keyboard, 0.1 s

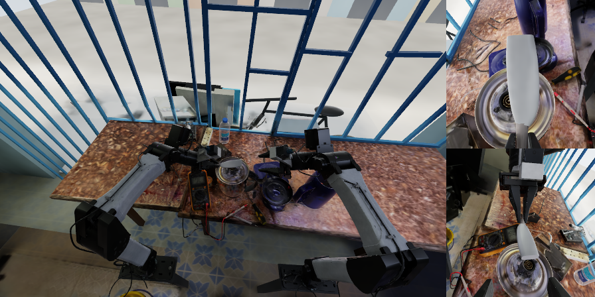R 147 502 364, -91 37 19, 6 -33 94, 48. L -17 579 409, 83 54 14, 1 24 -97, 11. Camera 858, 2 76 65, 100 -2 0

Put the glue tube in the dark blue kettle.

R> a1 f1 w1 L> d6 r3 s5 e1 x11
